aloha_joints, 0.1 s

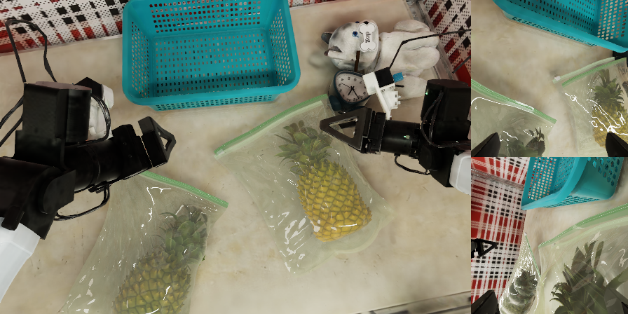R joints -11 102 51 3 -66 24, 398 -224 121, 45 84 -29, 19 -41 -89, 95. L joints -22 98 88 -48 16 -34, 385 102 201, 37 -45 -82, 3 -87 49, 95. Camera 156 -4 754, 33 -5 -94, -19 -98 -1
[-0.385, 1.709, 1.538, -0.845, 0.276, -0.593, 1.00, -0.185, 1.785, 0.897, 0.059, -1.149, 0.411, 1.00]

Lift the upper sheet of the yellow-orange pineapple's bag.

[-0.403, 1.785, 1.642, -0.972, 0.358, -0.618, 1.00, -0.210, 1.646, 0.934, -0.180, -1.204, 0.240, 1.00]
